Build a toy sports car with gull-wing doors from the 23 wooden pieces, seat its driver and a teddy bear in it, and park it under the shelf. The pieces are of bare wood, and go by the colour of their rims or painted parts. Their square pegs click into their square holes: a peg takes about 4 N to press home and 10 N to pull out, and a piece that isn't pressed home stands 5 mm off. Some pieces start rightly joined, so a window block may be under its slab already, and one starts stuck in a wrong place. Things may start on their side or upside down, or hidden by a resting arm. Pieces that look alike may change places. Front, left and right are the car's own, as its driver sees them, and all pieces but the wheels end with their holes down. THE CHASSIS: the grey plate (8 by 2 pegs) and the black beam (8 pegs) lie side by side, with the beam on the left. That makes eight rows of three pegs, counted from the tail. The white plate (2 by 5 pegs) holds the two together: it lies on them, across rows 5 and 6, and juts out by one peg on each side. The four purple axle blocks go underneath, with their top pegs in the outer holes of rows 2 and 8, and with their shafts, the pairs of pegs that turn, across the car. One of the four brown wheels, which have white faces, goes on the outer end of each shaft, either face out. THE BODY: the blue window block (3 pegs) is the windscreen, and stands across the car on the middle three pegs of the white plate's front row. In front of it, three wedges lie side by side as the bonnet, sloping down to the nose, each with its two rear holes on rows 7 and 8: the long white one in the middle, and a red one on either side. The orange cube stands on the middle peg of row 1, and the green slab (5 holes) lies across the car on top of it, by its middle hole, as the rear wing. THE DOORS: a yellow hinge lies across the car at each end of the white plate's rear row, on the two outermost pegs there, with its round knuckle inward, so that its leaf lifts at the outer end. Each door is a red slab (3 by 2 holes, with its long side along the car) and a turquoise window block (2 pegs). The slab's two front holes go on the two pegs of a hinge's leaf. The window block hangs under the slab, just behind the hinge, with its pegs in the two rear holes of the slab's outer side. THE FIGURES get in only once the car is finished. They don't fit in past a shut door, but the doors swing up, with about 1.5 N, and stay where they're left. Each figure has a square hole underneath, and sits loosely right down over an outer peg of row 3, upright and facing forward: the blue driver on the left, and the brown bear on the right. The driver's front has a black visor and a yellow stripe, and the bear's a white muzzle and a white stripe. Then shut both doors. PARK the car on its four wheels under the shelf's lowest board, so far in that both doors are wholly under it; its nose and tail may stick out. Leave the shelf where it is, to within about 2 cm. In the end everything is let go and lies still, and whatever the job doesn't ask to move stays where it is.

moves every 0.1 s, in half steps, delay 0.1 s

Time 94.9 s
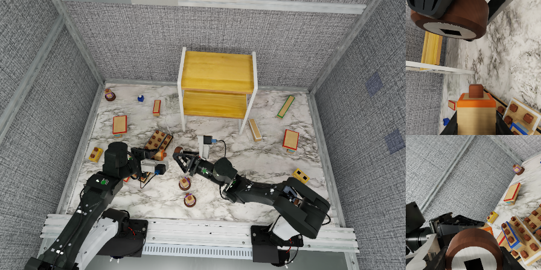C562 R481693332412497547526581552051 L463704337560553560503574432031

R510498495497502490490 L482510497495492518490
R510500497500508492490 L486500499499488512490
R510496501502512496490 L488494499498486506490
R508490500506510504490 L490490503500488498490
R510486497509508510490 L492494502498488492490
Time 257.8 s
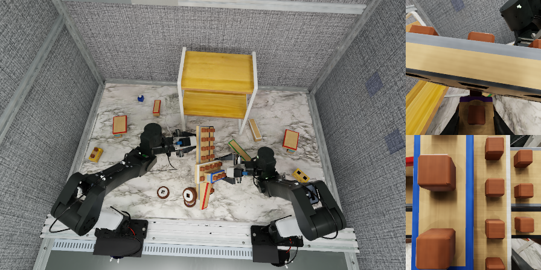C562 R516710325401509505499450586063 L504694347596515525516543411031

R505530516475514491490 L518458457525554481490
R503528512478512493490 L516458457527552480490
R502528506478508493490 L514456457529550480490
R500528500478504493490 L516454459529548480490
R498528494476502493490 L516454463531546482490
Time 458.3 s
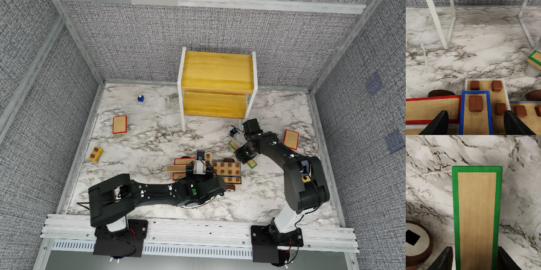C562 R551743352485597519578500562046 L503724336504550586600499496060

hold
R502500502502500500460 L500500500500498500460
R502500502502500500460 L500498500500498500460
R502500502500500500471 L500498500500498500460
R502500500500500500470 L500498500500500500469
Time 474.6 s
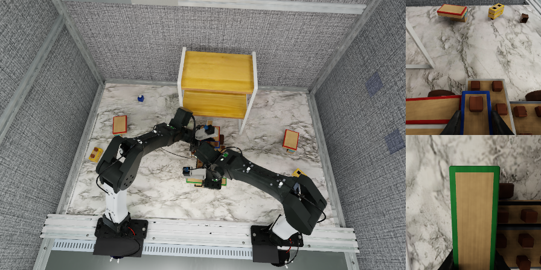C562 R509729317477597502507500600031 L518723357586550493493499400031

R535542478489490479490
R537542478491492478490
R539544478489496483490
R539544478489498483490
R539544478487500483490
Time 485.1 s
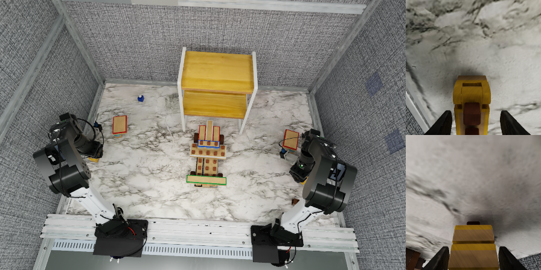C562 R614744326518596481575499566053 L385743352503600505597498476052

L487514479490504507500
L487512479490504507500
L487512479490504507500
L489512481490504507500
L489512481490504507500
L487514477490504507500
L482518471490504507500
L480518467490504507500
L485512477490504507500
L489506489492504508500
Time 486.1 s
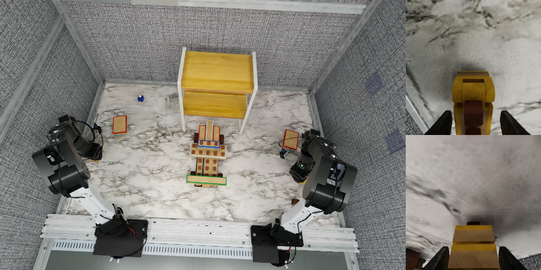C562 R614744326518596480575499566053 L384744350504600503597497477052

L496500496492504508500
L494500496492504508500
L492500494492504508500
L490500495492504508500
L488500493492504508500
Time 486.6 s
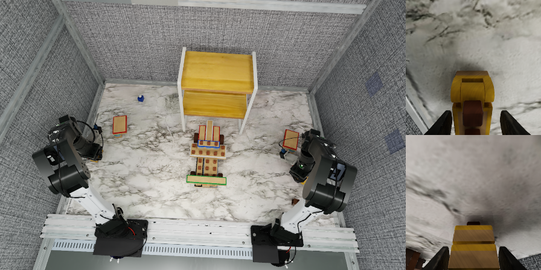C562 R614744326518596480575499566053 L385744350504600503597497477052

L490500493492504508500
L490500493492504508500
L490500493492504508500
L490500493492504508500
L490500493492504508500
L492502494494502506500
L494502494494502504500
L496502496
hold
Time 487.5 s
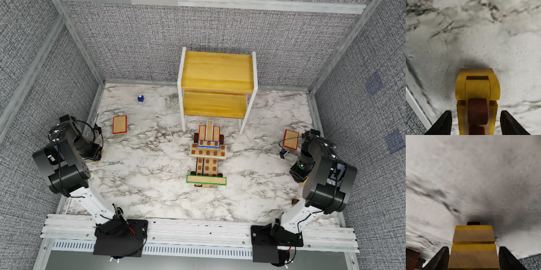C562 R614744326518596480575499566053 L383744350500600501597500476052

hold
hold
hold
R500500500500500500460 L502502498500502500460
R500500500500500500460 L502500498500502500460
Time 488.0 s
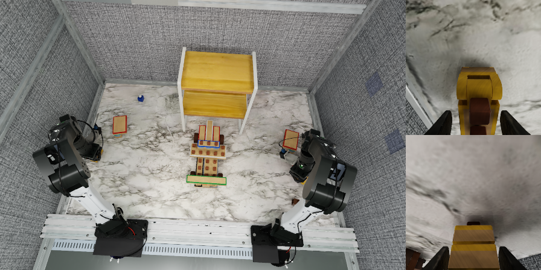C562 R614744326518596480575499566044 L383744350500600500597500476043

R500500498500500500466 L502500500500500500465
R500500500500500500470 L500500500500500500470
R500500500500500500470 L500500500500500500469
R500500500500500500470 L500500498500500500470
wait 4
L500488500
L500476500
L504440504
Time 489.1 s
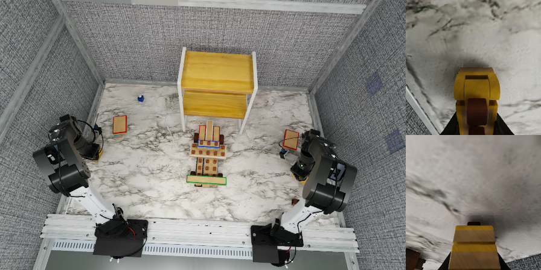C562 R614744326518596480575500566031 L383744349500600499597500476031

L506410506502504500490
L551394519502520502490
L596388525502536502490
L637396522502550500490
L649406514500556498490
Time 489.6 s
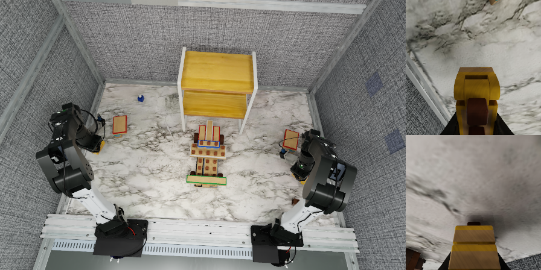C562 R614744326518596480575500566031 L392730355499600500593501464031

L646416500500556498490
L644420492500556498490
L646424490502556498490
L648426490502558498490
L648432492504558496490
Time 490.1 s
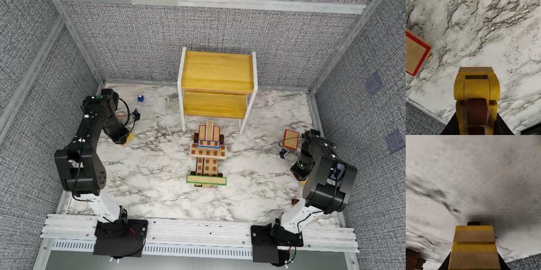C562 R614744326518596480575500566031 L423717358499600499570500429031

L650440490502558496490
L650454488500556496490
L652470488496554498490
L653488484494552498490
L653496480494550498490
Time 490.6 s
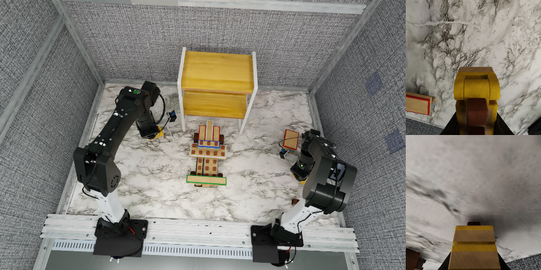C562 R614744326518596480575500566031 L456707359500600503535503406031

L650500468494548498490
L648502460494548498490
L632514453494542498490
L613524450494538498490
L566540462494522498490
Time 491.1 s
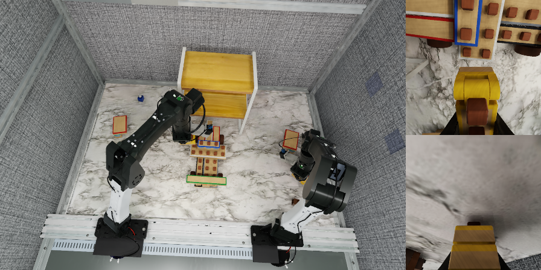C562 R614744326518596480575500566031 L488708353500600502500502400031

L533550480496510498490
L512544495
L504532504
L508510508504498492490
L508502506504498492490
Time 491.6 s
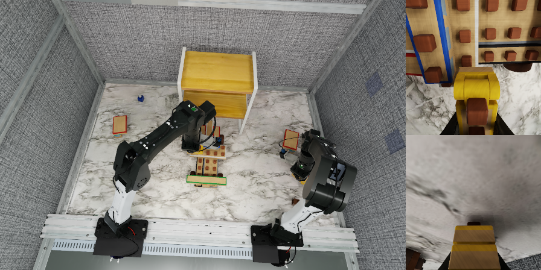C562 R614744326518596480575500566031 L494716348497600499492498400031

L504496504504498492490
L504494502502498494490
L502494500502498494490
L502492500502498494490
L502492500502498494490
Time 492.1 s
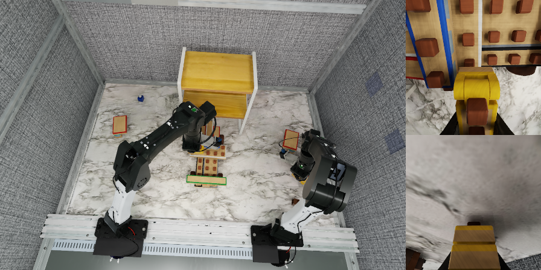C562 R614744326518596480575500566031 L495717349498600499492499400031

L502492500502498494490
L500492498502498494490
L500490498
L500488498502498494490
L502484500502498494490
L502484500502498494490
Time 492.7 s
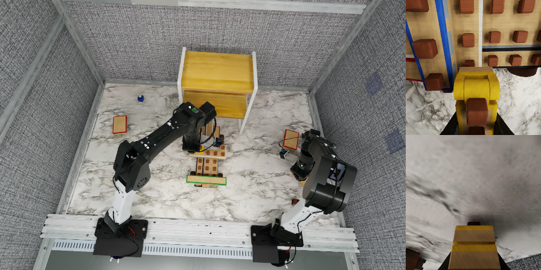C562 R614744326518596480575500566031 L495718349498600499492499400031

L502484500502498494490
L502484500502498494490
L502484500502498494490
L500484500502498494490
L500486500
L500488500
L500494502
hold
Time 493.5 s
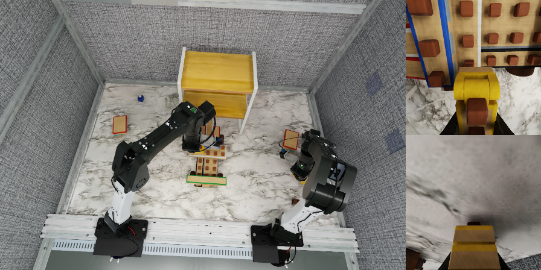C562 R614744326518596480575500566031 L495717349500600500492500400031

hold
L500510506
L503534512502498500490
L505546514
L503540510
L503524510
L502516508
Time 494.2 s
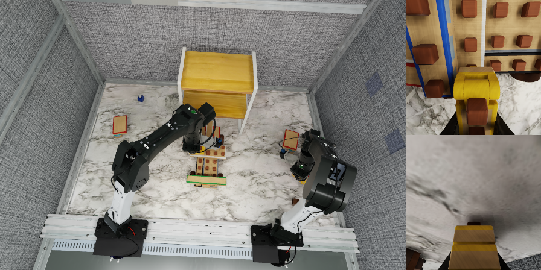C562 R614744326518596480575500566031 L495720349501600500493501400031

L498516506
L496516504
L496516502
L496516502
L496516502
L496516500
L496516500
L496516500
L496516500
L496516500
L496514500
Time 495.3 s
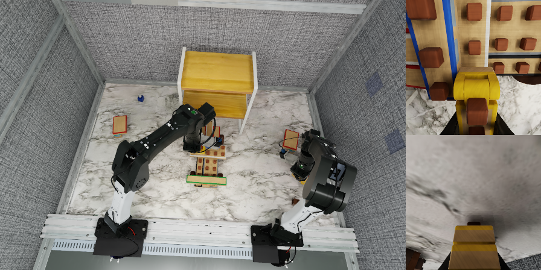C562 R614744326518596480575500566031 L496721350502600501493501400031

L496510502
L498510502
L498508502
L498508502
L498508502
L498508502
L498508502
L498508502
L498508502
L498506502
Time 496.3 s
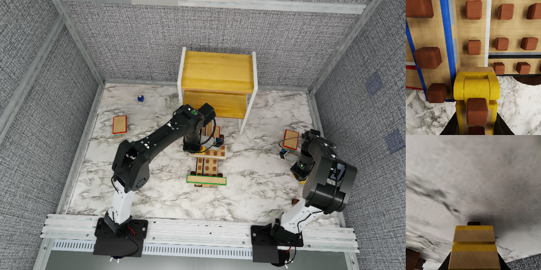C562 R614744326518596480575500566031 L496722350501600501493501400031

L498504502
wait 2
L498506500
L498510500498500504490
L498512500
L498514500
L500510500
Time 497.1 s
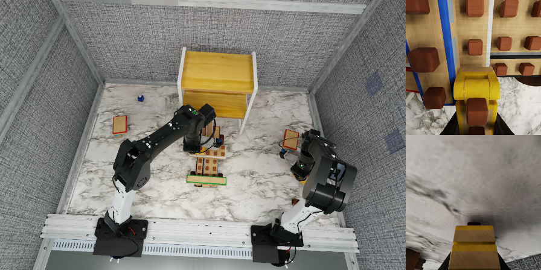C562 R614744326518596480575500566031 L495723350500600500493500400031

L500510500498498502490
L500512500
L500514500498500504490
L500512500
L500514502498500504490
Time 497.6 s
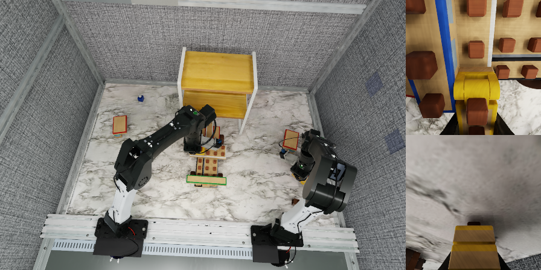C562 R614744326518596480575500566031 L496725350499600499494499400031

L500514500
L500514502
L500514500
L500512500
L500512502
L500512500
L500512500
L500512500
L500512500
L500512502
L500500500500500500490
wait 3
L496514498500500502490
L494528494
L490536493498500506490
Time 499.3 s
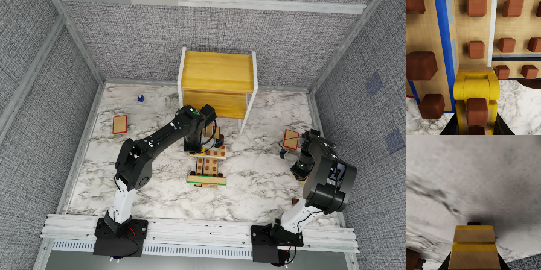C562 R614744326518596480575500566031 L496725350499600499494499400031

L487540489494500508490
L485542487493500510490
L481550481489500513490
L479558479487500517490
L475566475483500519490
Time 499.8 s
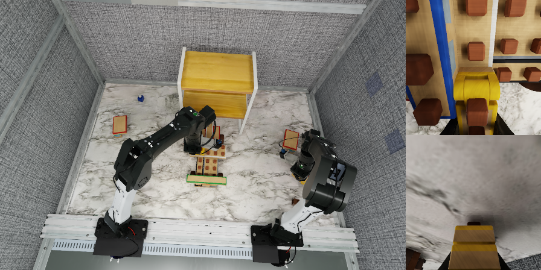C562 R614744326518596480575500566031 L496726351499600500494500400031

L475566475483500519490
L475564475483500519490
L475564475483500519490
L475564475483500519490
L481548481489500513490
L489532487492500508490
L496510494498500502490
L504486502504500496490
L502494498
L500500498502500500490
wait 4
L500500498500500500516
L500500498500500500516
L500500498502500500514
hold
L500496496
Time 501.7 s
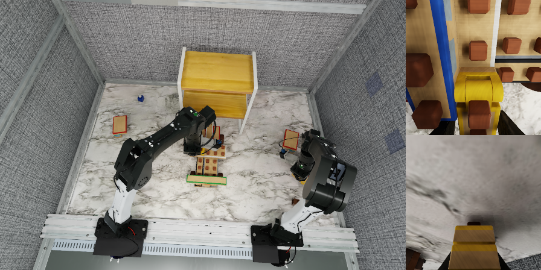C562 R614744326518596480575500566031 L495727351498600501494500400045

L502496496
L502496496
L500496496
R500486500 L496484498
R500474500 L492470498
R492440506506502502490 L480434501
R485408515512504501490 L468396502
R440394543547510513490 L480388507509470479500
R395394566578516526490 L492400502514440461500
R354402572593516543490 L506418496513416443500
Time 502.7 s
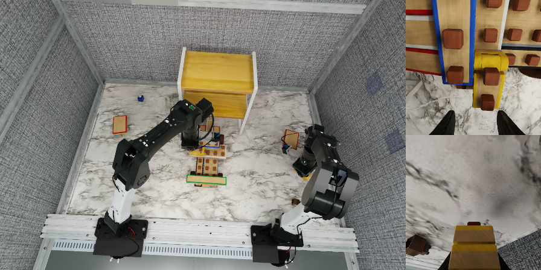C562 R612733330517598490576493564031 L493718354501600503502503400045

R338410575597514557490 L526418501514404429500
R336410573594506567490 L543418510513400417500
R333400567590500573490 L549418513509400411500
R331386557586490577490 L549416511503402404500
R326376548582480578490 L547408509498406398500
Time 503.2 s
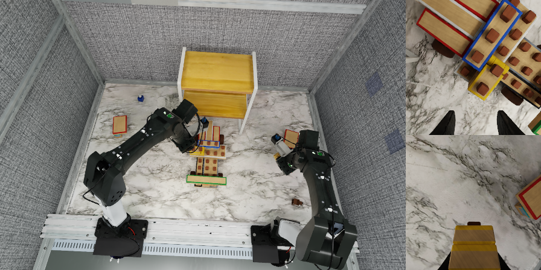C562 R583718337488590542583486554031 L492711351528595515558496419045

R324374534572472578490 L542400504492412390500
R321374524566464576490 L538392500488418387500
R319380520556462571490 L531388488480426383500
R319386518550462567490 L527384480475434379500
R317398524539468560490 L518384465469446376500
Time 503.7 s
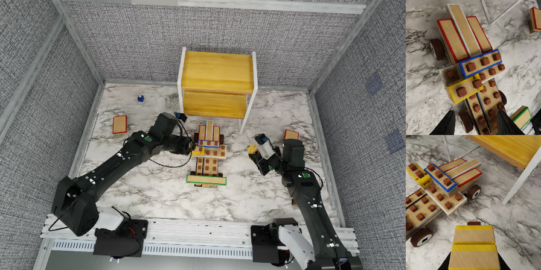C562 R550705339447559561575498566031 L493706346561573532579449466045

R319408528533476554490 L512382455467456374500
R333418523527484549490 L505384446465470378500
R351422516525492547490 L501386440468480384500
R386422510523498545490 L518396459479492407500
R410424507522502541490 L533406478490498428500
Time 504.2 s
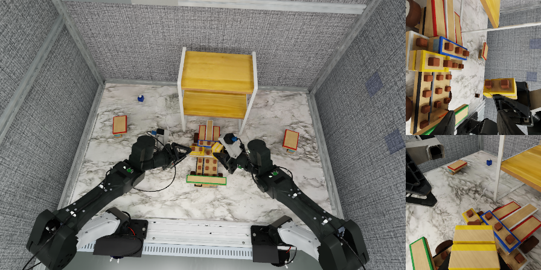C562 R515701338424540551559510580031 L492700336584537540537407509045

R442428507520504535490 L538416496503502452500
R462432506518504529490 L534432496510504467500
R480438509517504523490 L520446497513504479500
R488446507515502519490 L510452495515502485500
R490454505513502515490 L506454494515502487500
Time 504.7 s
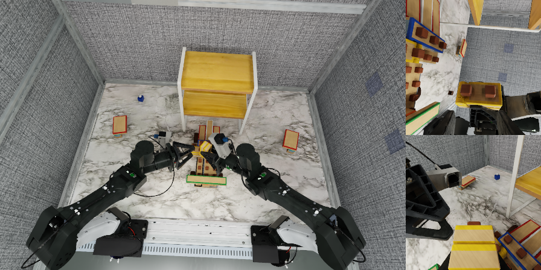C562 R506697338420530552558514580031 L497695336589522540517403517045

R492458502513500513490 L504456494515502489500
R492460502513500513490 L504458492515504489500
R492460502513500513490 L504458492515504489500
R492460502513500513490 L504458492515504489500
R492460502513498511490 L504460494516502491500
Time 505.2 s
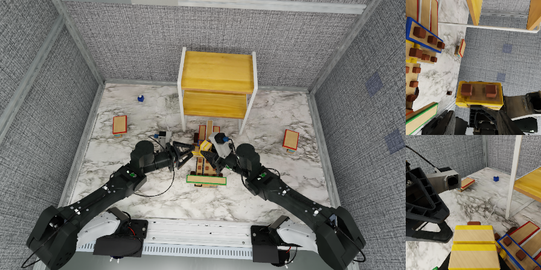C562 R506696339421529553559515580031 L497694336589521540516403517045

R492460500513498511490 L504460494516502491500
R492460500513498511490 L504460494516502491500
R492460500513498511490 L504460492516504491500
R492460500513498511490 L504460492516504491500
R492460500513498511490 L504460492516504491500
R492462500513498511490 L504460494516502491500
R494466500511498509490 L504460494516502491500
R496474498506498508490 L504460494516502491500
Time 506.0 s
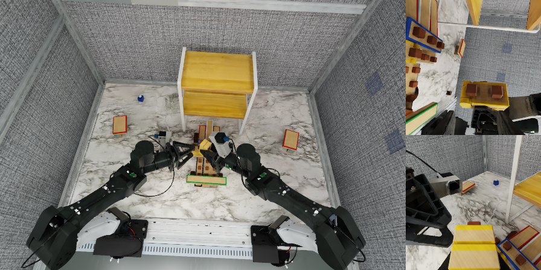C562 R505694339420526554558514580031 L497694336589521540516403517045

R498482498504500506490 L504460492516504491500
R498484498 L504460492516504491500
R498484498 L504462494516502491500
R500486498 L502464494514502491500
R500486500 L502466494514502493500
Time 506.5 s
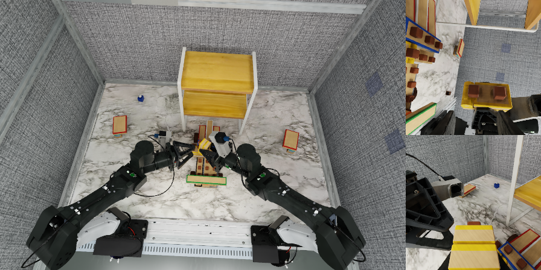C562 R505693339419524554558514580031 L497693336589520540515402516045

R500486500 L502468494514502493500
R500486500 L502468494514502493500
R500486500 L502468494514502493500
R500486500 L502468492514502493500
R500488500 L502468492512502493500
R500490498 L500470494512502493500
R500492498 L500474496510502493500
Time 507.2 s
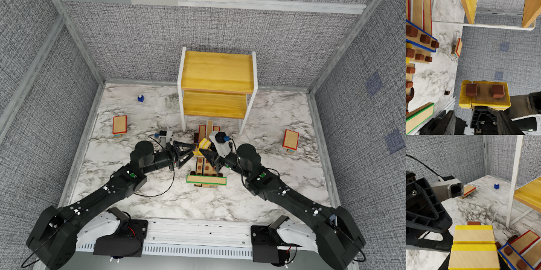C562 R505693339419523554558514580031 L497692336590519540514402515045

R502492498 L500474496510502493500
R502494498 L498476496510502495500
R502494498 L498478496508500496500
R502496500 L498478496508500496500
R502496500 L498478496508500496500
R502496498 L498478496508500496500
R502496500 L498478496508502496500
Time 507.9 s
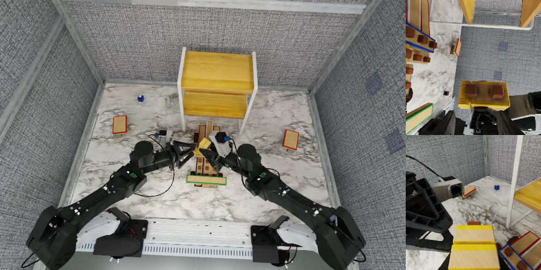C562 R505692339419522554558514580031 L497692336590518540513402514045

R502496500 L498482496508502496500
R502496498 L500484496506500498500
R502496498 L500486496506500498500
R502496500 L498486498506500498500
R502496500 L500486496506502498500
R502496498 L500486496506502498500
R502496500 L500486498506502498500
R502496500 L500486498506500498500
R502496500 L498486498
L498486498
R502496500 L500486498506502498500
R502496500 L500486496506502498500
L500486498506500498500
L498486498
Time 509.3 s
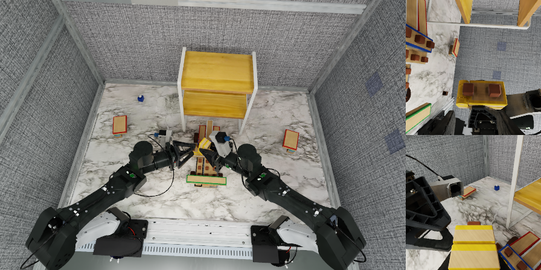C562 R505692339419522554558513581031 L497691335590517540513402513045

L498486498
L500488496506502498500
L500486496506502498500
L500488496
L500488498
L498488498
L500488498506500498540
L502488500506500498540
L506488502506500498528
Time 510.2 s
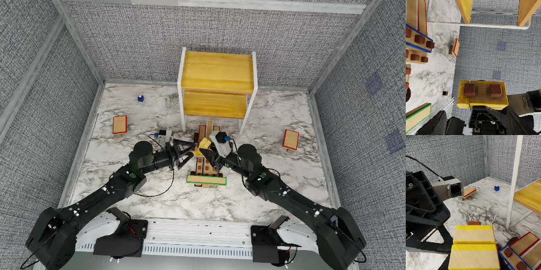C562 R505692339419522554558513581031 L497691335590517540513402513074

L510488501506502498508
L514490503506502496500
L516490507506502496500
L519488509506502496500
L516484507506502496500
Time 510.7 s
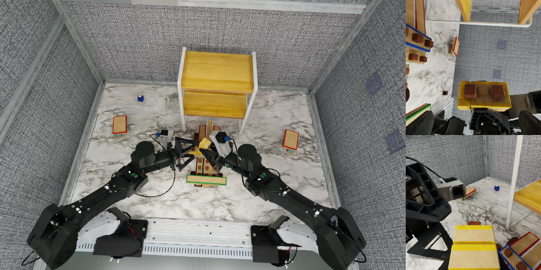C562 R505692339419522554558513581031 L499692335591516539513402512091

L517482509506502496500
L519476511508500496500
L521476513508500494500
L521474511508500494500
L519476511508500494500
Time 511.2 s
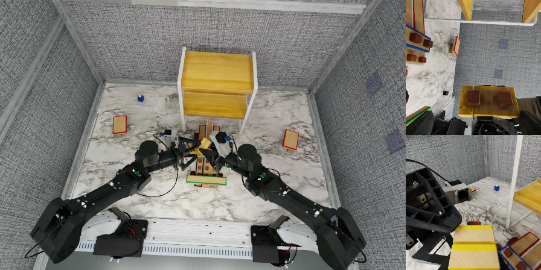C562 R505692339419522554558513581031 L502693336591517538513402512091

L519476513508500494500
L521476513506500496500
L517476511506500496500
L517476511506500496500
L519478511506498496500
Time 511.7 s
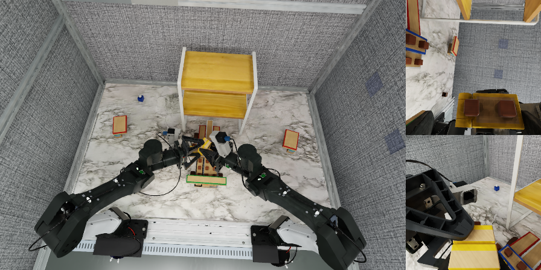C562 R505692339419522554558513581031 L505693337591516537513401511091

L517482511506498496500
L515480509506500496500
L511478511506498494500
L511476509506500494500
L508478508506500496500
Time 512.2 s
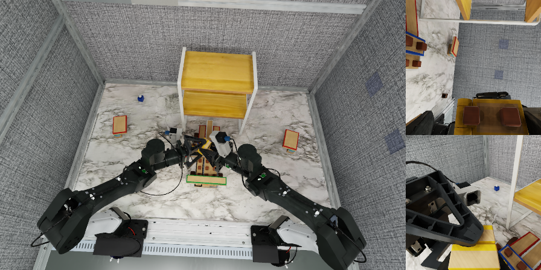C562 R505692339419522554558513581031 L506693338591516538513401511091

L506476506506500496500
L506478506506500496500
L506478506504500496500
L506478506504500496500
L506478506504500496500
L506480504
L506482504
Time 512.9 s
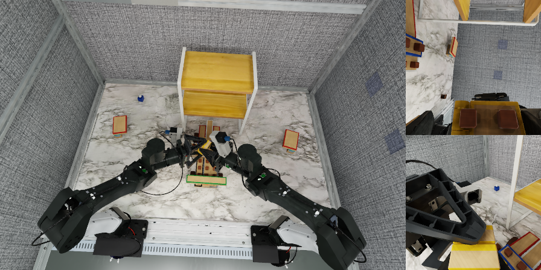C562 R505692339419522554558513581031 L507692339591515538512401511091

L504486504
L504488504
L504488504
L504488504
L504490504
L504490502
L502490502
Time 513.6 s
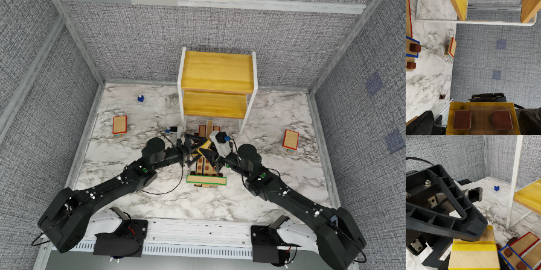C562 R505692339419522554558513581031 L507691339591515538512401510091

L502492502
L502492502
L502492502
L502492502
L502492502
L502492502
L502494502
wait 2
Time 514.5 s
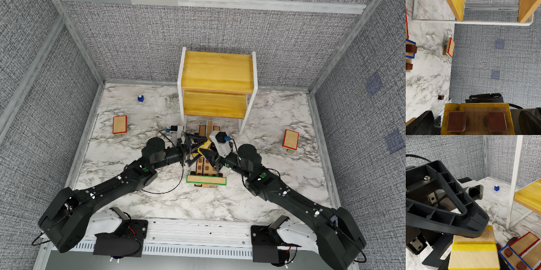C562 R505692339419522554558513581031 L507690339592514538511401509091

hold
hold
L500500500500500500460
L500500500500500500460
L500500500500500500460
L500500500500500500460
